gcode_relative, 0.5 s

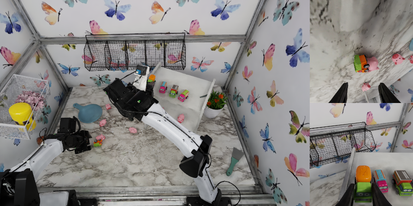R 386 -44 405, 89 -41 -20, -42 -91 0, 25. L 285 274 78, 41 -22 -89, 90 27 35, 46. Camera -122 -61 893, 63 -1 -77, -1 -100 0

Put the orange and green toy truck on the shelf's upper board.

T1 G91 G1 X0.5 Y0.4 Z-0.8 A0.0 B0.3 C0.0 S22.2
T2 G91 G1 X0.8 Y0.4 Z0.2 A0.0 B-0.2 C0.1 S45.2
